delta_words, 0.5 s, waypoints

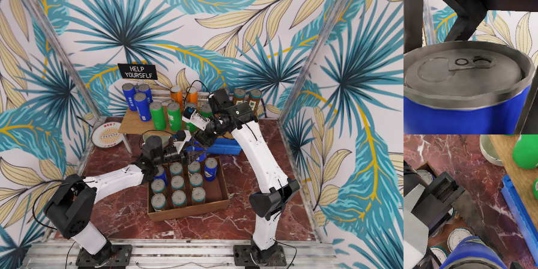R -4 575 444, -54 81 25, 43 1 90, 60. L 3 625 442, 94 2 34, 34 1 -94, 57. Camera 896, 1 78 63, 100 -2 0

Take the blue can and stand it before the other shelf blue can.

R down 2 tipaway 0 open 15 L left 1 down 2 away 1 tipaway 0 close 13
